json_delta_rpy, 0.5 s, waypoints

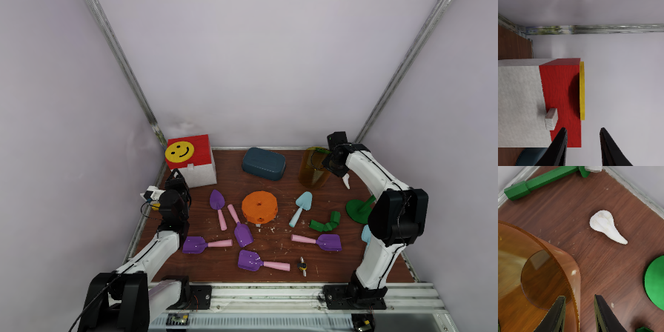R 473 -332 147, 38 -32 -86, -72 -69 -6, 26. L 381 352 237, 96 29 0, 0 -1 100, 36. Camera -49 63 800, 64 1 -77, 0 -100 -1

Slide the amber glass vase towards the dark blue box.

{"right": {"position": {"x": -1.1, "y": 0.1, "z": 0.5}, "rotation": {"roll": 0.0, "pitch": 0.3, "yaw": 0.4}, "grip": 0.00}, "left": {"grip": 0.39}}
